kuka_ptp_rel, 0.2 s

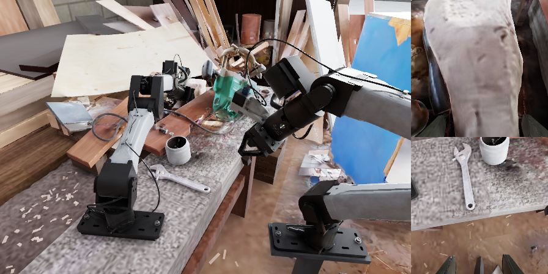R joints 47 39 43 -56 -10 -10, 118 -61 179, 29 56 -77, 87 -48 -2, 44. L joints 0 166 148 -20 15 12, 715 188 19, 76 -25 -60, -32 -95 -1, 71. Camera -402 -12 545, 83 8 -55, 10 -99 0

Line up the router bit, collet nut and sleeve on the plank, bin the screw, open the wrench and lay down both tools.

R: PTP_REL {A1 0.00, A2 -0.17, A3 0.49, A4 -0.77, A5 0.29, A6 0.09}
R: GRIP(43.5)
L: PTP_REL {A1 0.07, A2 0.19, A3 0.41, A4 -0.26, A5 0.05, A6 0.04}
L: GRIP(71.0)
